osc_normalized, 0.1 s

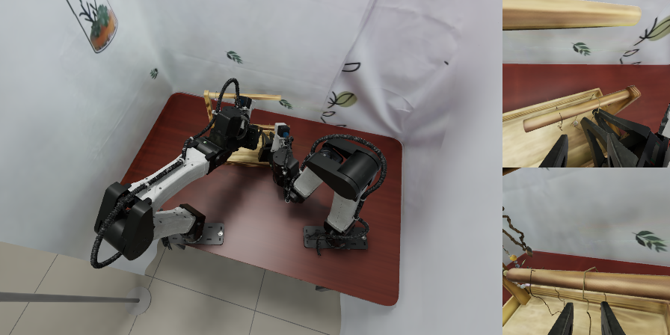R 320 -6 107, 95 29 -12, 25 -93 -27, 24. L 296 36 176, 69 -48 -54, -41 -88 25, 34. Camera -198 25 862, 46 2 -89, 3 -100 -1

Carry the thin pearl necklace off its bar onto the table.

[0.000, 0.000, 0.000, 0.000, 0.000, 0.000, 0.49, 0.000, 0.000, 0.000, 0.000, 0.000, 0.000, 0.28]
